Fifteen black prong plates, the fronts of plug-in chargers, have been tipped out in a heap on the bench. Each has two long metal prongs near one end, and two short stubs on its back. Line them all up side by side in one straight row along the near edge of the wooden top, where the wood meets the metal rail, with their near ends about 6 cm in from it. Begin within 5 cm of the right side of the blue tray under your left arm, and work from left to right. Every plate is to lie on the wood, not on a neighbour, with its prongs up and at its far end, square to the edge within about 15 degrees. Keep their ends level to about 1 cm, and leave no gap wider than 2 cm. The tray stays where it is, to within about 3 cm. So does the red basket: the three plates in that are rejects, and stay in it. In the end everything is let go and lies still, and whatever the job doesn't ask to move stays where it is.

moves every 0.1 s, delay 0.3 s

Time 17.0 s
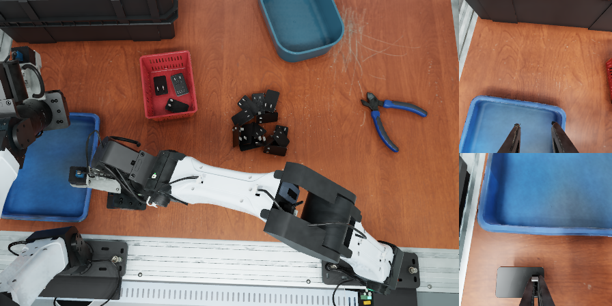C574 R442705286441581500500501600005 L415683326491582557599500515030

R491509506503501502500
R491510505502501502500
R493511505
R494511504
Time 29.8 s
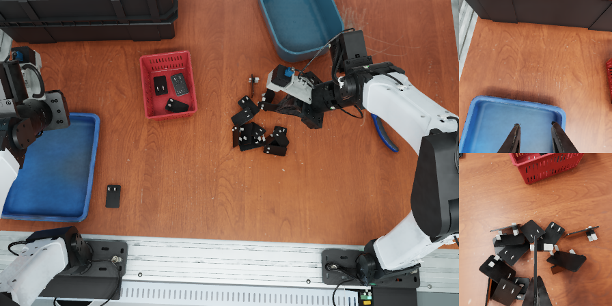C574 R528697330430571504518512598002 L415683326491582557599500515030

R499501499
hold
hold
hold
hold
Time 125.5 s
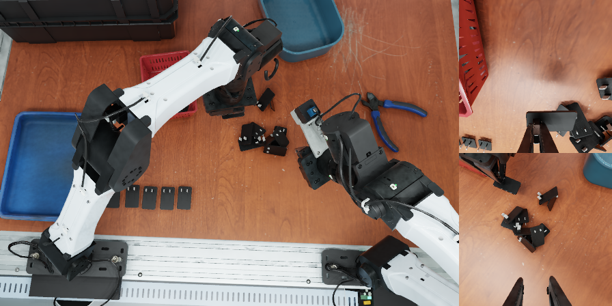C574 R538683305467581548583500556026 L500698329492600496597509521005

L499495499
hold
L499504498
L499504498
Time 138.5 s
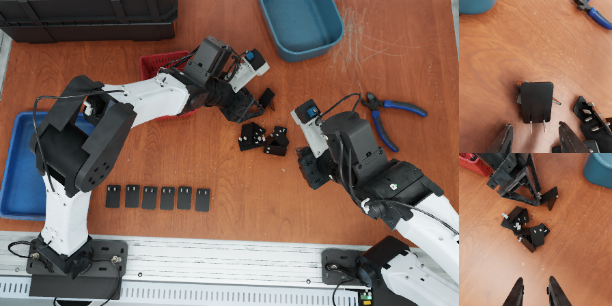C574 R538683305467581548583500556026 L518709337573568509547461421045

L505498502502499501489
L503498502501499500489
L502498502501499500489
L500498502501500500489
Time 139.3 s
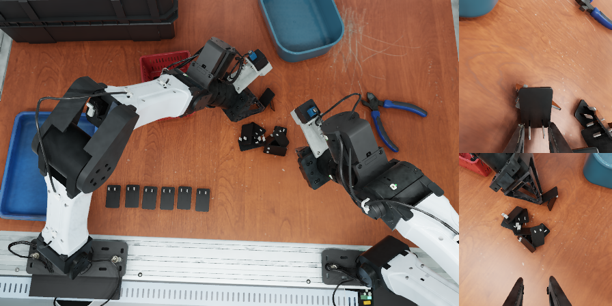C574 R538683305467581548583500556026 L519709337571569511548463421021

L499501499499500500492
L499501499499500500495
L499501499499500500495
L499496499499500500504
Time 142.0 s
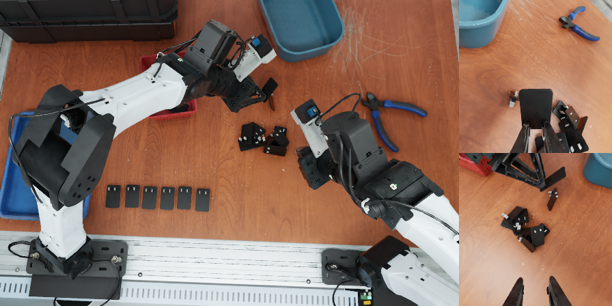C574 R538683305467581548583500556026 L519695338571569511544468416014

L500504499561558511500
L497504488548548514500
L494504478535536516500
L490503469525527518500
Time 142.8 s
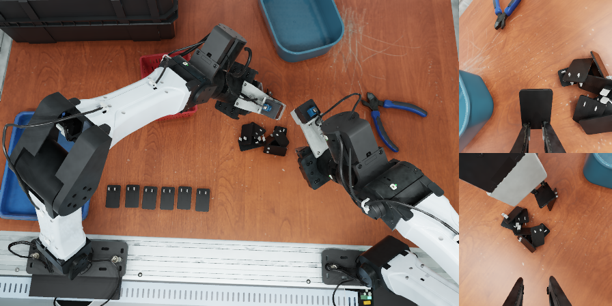C574 R538683305467581548583500556026 L520693332568573511461549422014

L473519463509516524500
L474517463508517524500
L474516463508517524500
L472516462507517525500
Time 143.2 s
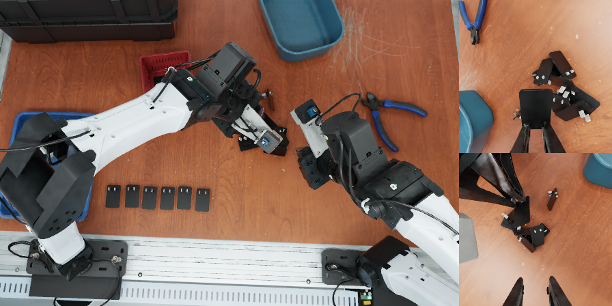C574 R538683305467581548583500556026 L517692322557582511440551439014

L471516462506517525500
L470516463505518525500
L469516463504518525500
L469515464503518525500
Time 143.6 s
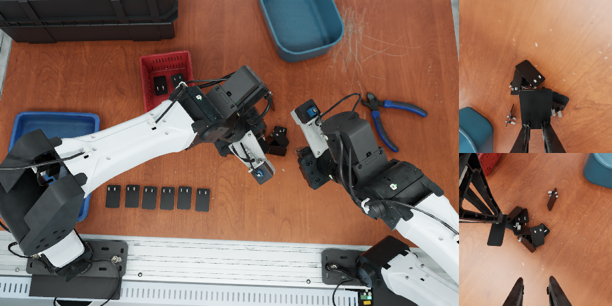C574 R538683305467581548583500556026 L514692311543589511421543456014

L469513465503518524500
L470512468502517523500
L471511471502516522500
L473512474501515521500
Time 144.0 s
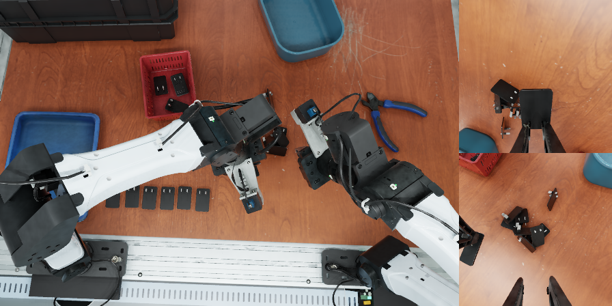C574 R538683305467581548583500556026 L510694300528596510408529474014

L475512476501515520500
L478516480500513517500
L480520484500511516500
L482526491500507513500
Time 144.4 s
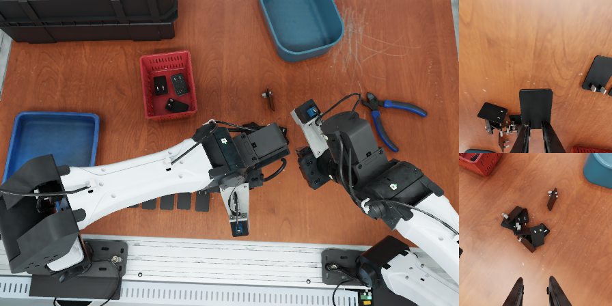C574 R538683305467581548583500556026 L506695291514599509402515491014

L482532494499504512500
L482535496498502511500
L484534497498502509500
L486529497499502508500
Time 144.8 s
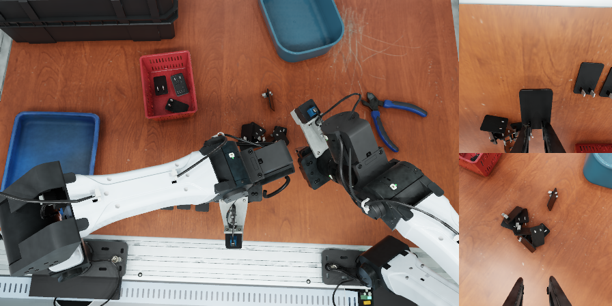C574 R538683305467581548583500556026 L505696287509599510400509500014

L484525498499501507500
L482524498499501508500
L480524498498501508500
L479523499498501508500
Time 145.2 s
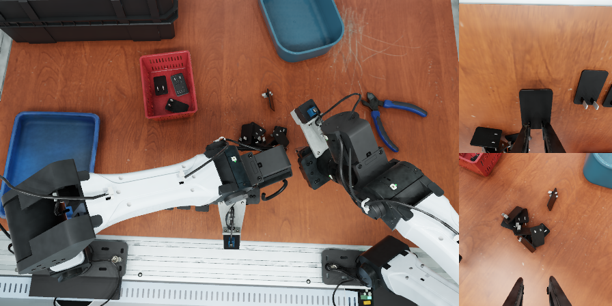C574 R538683305467581548583500556026 L504701287507599510400507501014

L478523499498501508500
L480520498498501508500
L481518499498500508500
L483515499499500507500
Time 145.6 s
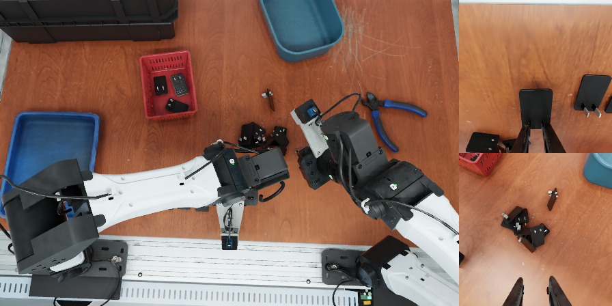C574 R538683305467581548583500556026 L503704287507599510400507502014

L482515499498500508500
L481515499498500508500
L481515499498500508500
L483514499498500508500
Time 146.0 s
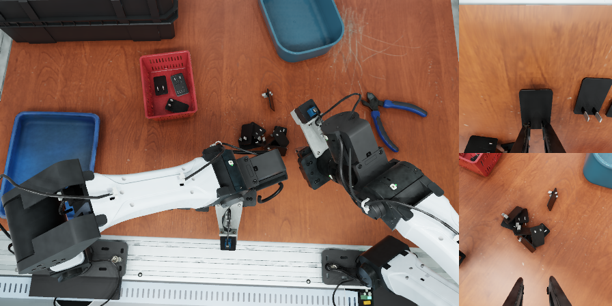C574 R538683305467581548583500556026 L503705287508599510400507502014

L488510499499500506500
L493505499499500503500
L496501499
L498500499
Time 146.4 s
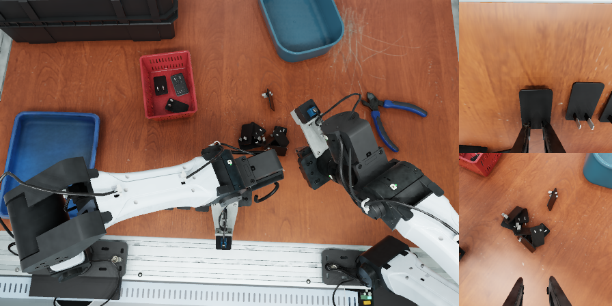C574 R538683305467581548583500556026 L500708287503600509400503502014

hold
hold
hold
L501499499500500500514
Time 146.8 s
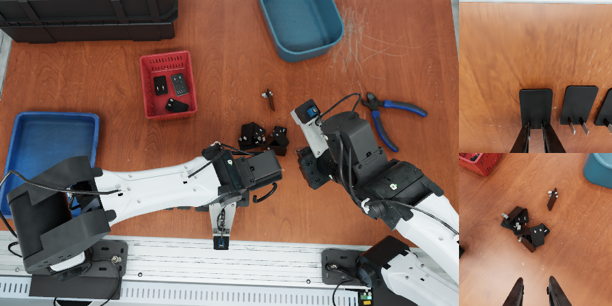C574 R538683305467581548583500556026 L498709287501600509400501502014

L501499499500500500512
L501499500500500500508
hold
hold
L502499500
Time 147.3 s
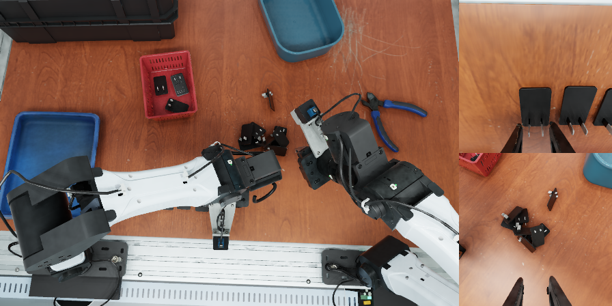C574 R538683305467581548583500556026 L498709287500600509400500502026

L501494499
L501489499
R496507511499503498510 L502476497
R492513521497505497510 L504463497
R488516529497507496506 L504458501502495496500
R486511535500508497500 L500459503503490495500
R486504536503508499500 L494470504503483495500
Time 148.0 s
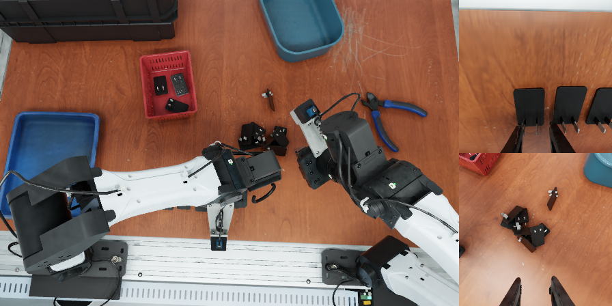C574 R538684306468583547583500555033 L497707286498600508400498502026

R486502537504508500500 L492479505503478494500
R487504535503508499500 L492484507504475493500
R488506533502508498500 L491487509504472492500
R489505531502508498500 L489491509504471492500
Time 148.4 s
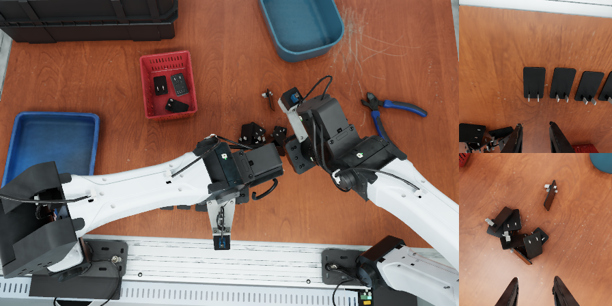C574 R535692313476587543586499551036 L497697286501600510400502493026

R491505529502508498500 L490492510504471491500
R492505527502507498500 L491492511505471490500
R493506526502507498500 L493490512505471488500
R493506524502507498500 L494490512505471488500
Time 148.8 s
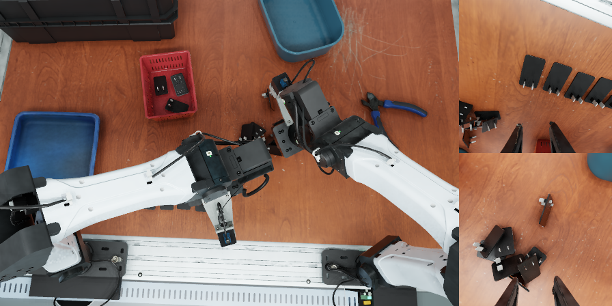C574 R531695321481588543589497546036 L493694288503599513405507470026

R493506523501507498500 L494491512505471487500
R494506522501506498500 L495491512504471487500
R494506522501506498500 L494492512504471487500
R497504516501505498500 L495491513504471486500
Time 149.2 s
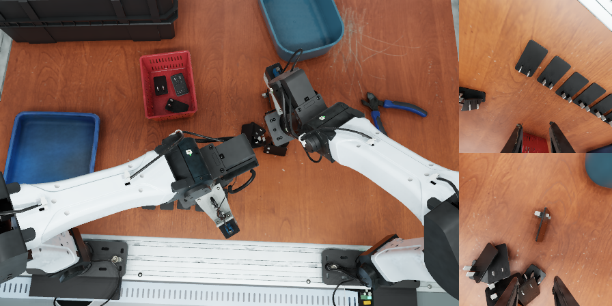C574 R529699327485589543591496541036 L489693290506598517417514446026

R499501511502504498500 L495491513504472486500
R501499507502503499500 L496491513504472486500
R501499506502502499500 L496491513503472485500
R501499506 L496491513503472485500
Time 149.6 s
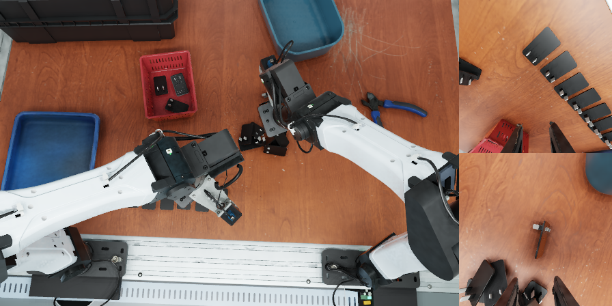C574 R527701331487590542592495538036 L485692291509597520435522427026

R500499506 L495491514503472485500
R500499505 L496490514503472484500
R500500504 L497490513503472484500
R500500502 L497490513503473483500
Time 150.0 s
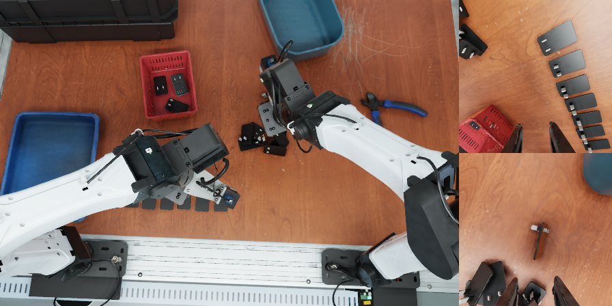C574 R527700332488589543593494537036 L481691293513596524459527413026

L497490514502473483500
L496491514502473483500
L497490514502473482500
L498490513502474482500
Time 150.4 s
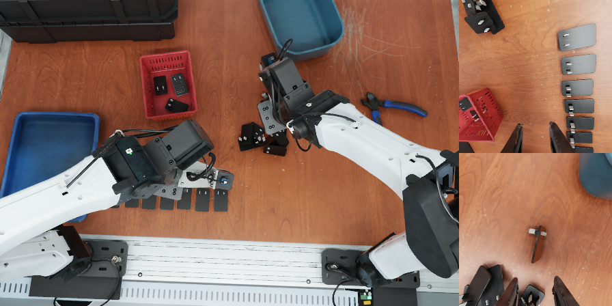C574 R527700333489589544593493536036 L478689295516595528485530406026

L498489514502474481500
L499489514501474480500
L499489513501474480500
L499489513500475480500
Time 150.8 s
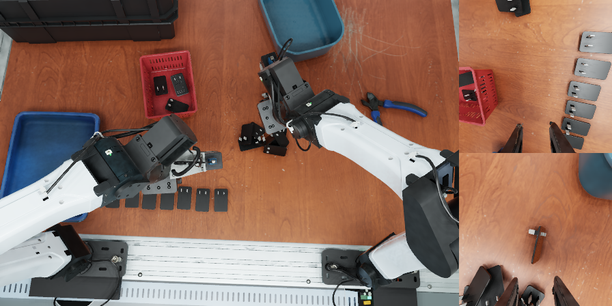C574 R527700333489589544593493536036 L474688298519593533513531406026

L499489513500475480500
L499489514500475479500
L499489513501476479500
L502489511502483483500
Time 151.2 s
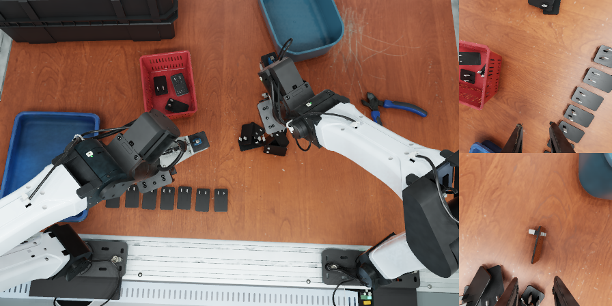C574 R527700333489589544593493536036 L471687300522591536540526412026

L503489511502484484500
L504489512502485484500
L502490512502485485500
L501489512502485484500
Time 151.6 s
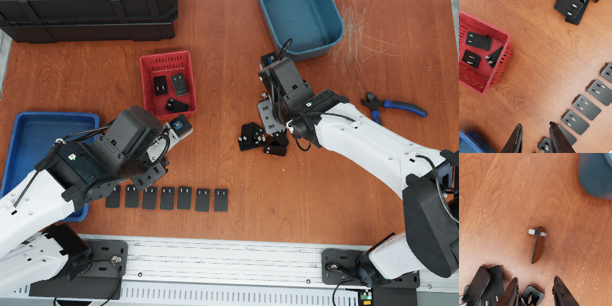C574 R527700333489589544593493536036 L468686302525588539560517422026

L502488513502485484500
L501488513502485484500
L504489511502489487500
L506491509503493490500
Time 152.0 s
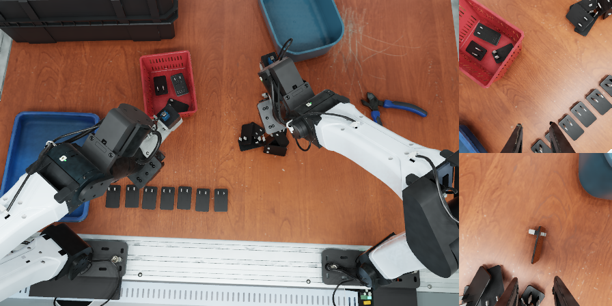C574 R527700333489589544593493536036 L466685303528587541572509432026

L507491508504496492500
L507492509505498493500
L507492509505498494500
L506491509505499494500
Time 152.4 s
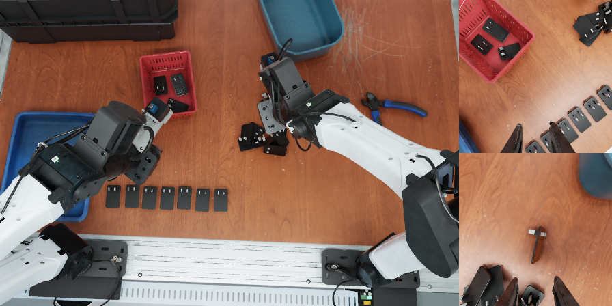C574 R527700333489589544593493536036 L465685304529586542579502439026

L505491508505499495500
L504494506504499497500
L503497503
hold
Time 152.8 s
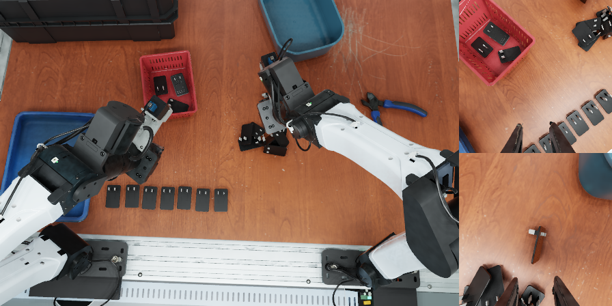C574 R527700333489589544593493536036 L466684305532584544580501440026

hold
hold
L499502499
L499502499
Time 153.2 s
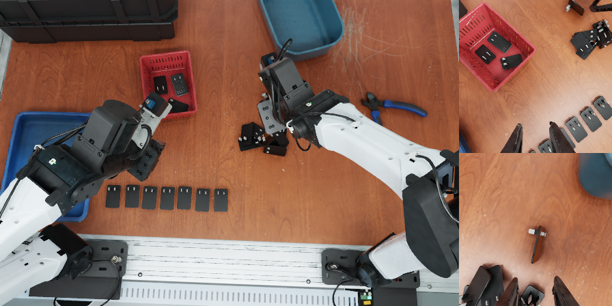C574 R527700333489589544593493536036 L467682306534582547581500441026

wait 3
R500508505
R499516509
R497520511
R496518512
R495512512
R494508511503499502500
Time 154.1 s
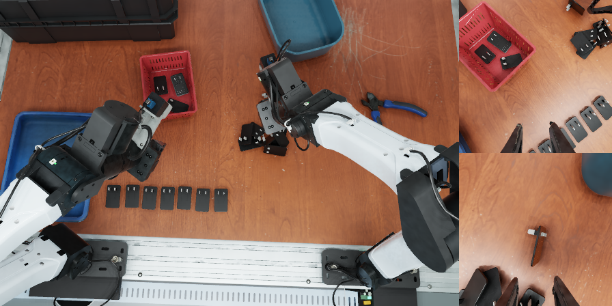C574 R527703333491590543593493536036 L467682306534582547581500441026

R495506509503499502500
R495505508
R497502506
R497501505
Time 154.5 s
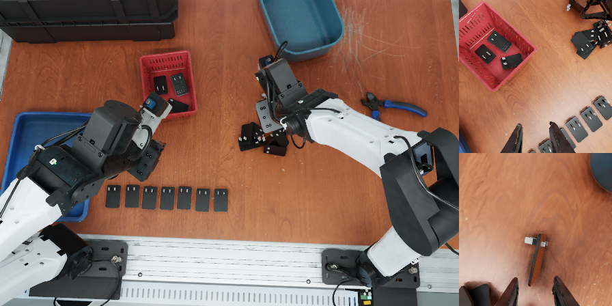C574 R527708336491590543593493535036 L467683306533582547581500441026

R498499504
R498500503
R499500503
R499500503
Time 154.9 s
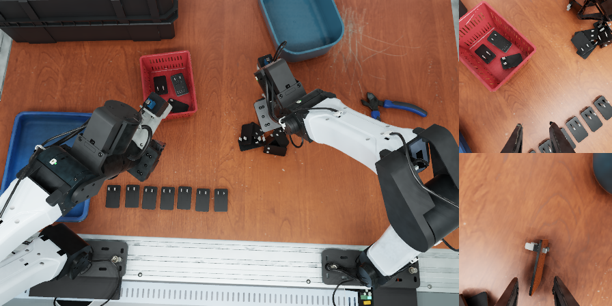C574 R527709337491590543593493535036 L467683306533582547581500441026

R499500502500499501464
R499501500500499500464
R499501499500499500486
R499504495
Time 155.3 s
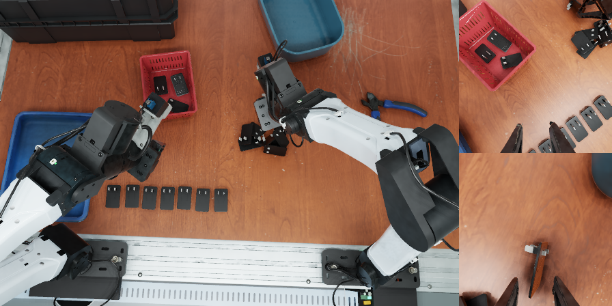C574 R526709337490589544593493535026 L467683306533582546581500441026

R499503496
R500503496
R500498497
R501494497
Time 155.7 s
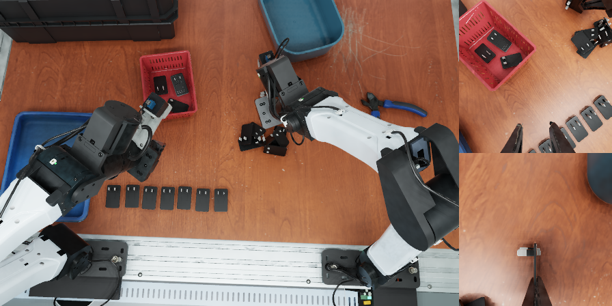C574 R527709339489589545593493535002 L467683306533582546581500441026

R501483497
R500473497
R500463498
R499456500
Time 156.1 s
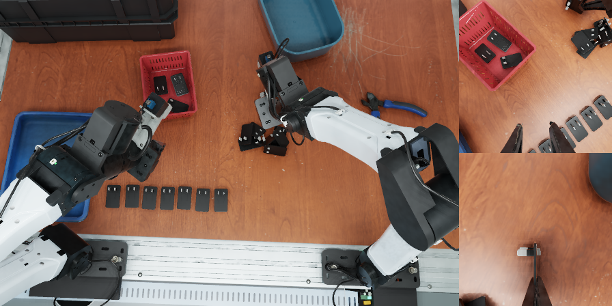C574 R527709338489589544593493535002 L467683306533582546581500441026

R499463500
R500474499
R501485497
R501488497
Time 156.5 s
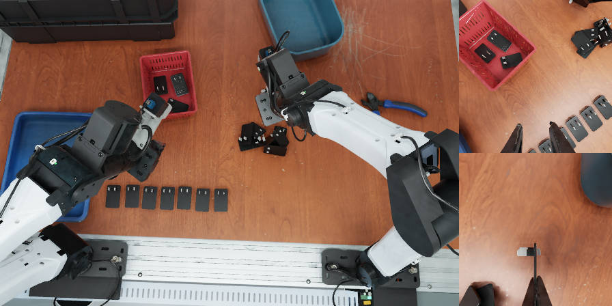C574 R527702338490590543593493536002 L467683306533582546581500441026

R500487499
R499486500
R498486501
R498488502
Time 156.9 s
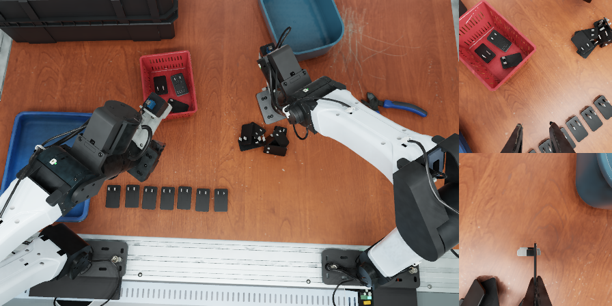C574 R527701338491590543593493536002 L467683306533582546581500441026

R499493502
hold
R501502500
R501502500
